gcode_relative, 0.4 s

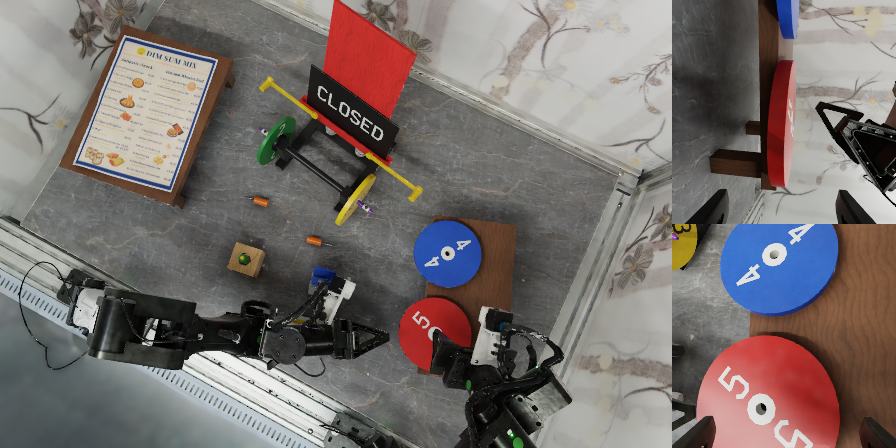R 260 -329 152, 48 36 -80, 34 -92 -21, 88. L 197 -203 101, 49 -86 -13, 6 -11 99, 67. Camera 203 -118 1022, 16 9 -98, 46 -89 -1

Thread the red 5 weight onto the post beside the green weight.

T1 G91 G1 X0.0 Y0.0 Z0.0 A0.0 B0.0 C0.0 S88.5
T2 G91 G1 X-0.3 Y-0.2 Z0.7 A0.0 B0.0 C0.0 S68.2
